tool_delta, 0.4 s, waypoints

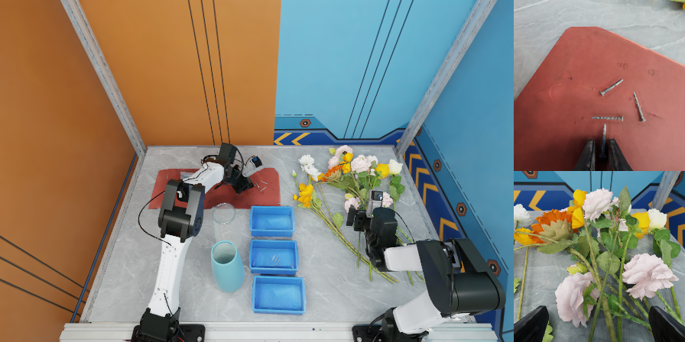R 370 817 499, 14 41 90, 99 -6 -13, 94. L -32 883 654, 54 79 28, 48 -2 -88, 14. Camera 900, 0 77 63, 100 1 0

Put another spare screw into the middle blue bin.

R500500500 L490503507498498498486
